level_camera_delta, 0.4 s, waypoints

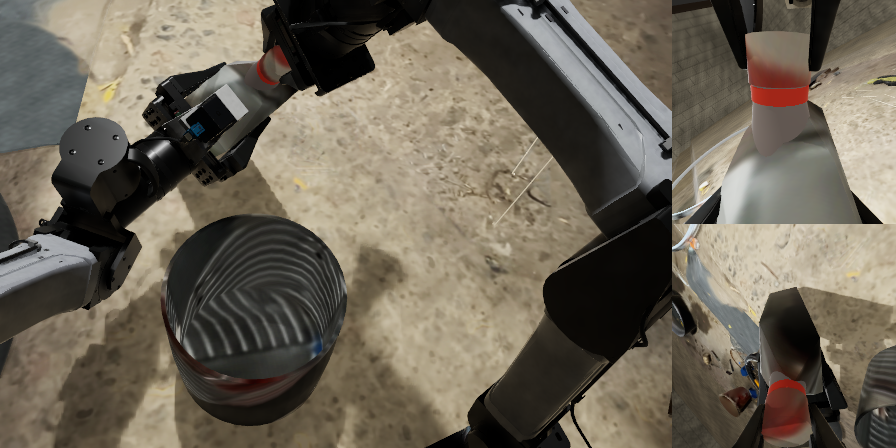R 7 429 444, -39 85 36, 53 52 -67, 31. L -36 509 462, 64 -11 76, 69 51 -51, 72. Camera 717, 12 85 51, 99 -14 0

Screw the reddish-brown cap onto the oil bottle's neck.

R498499501501497499469 L491491506505491501458
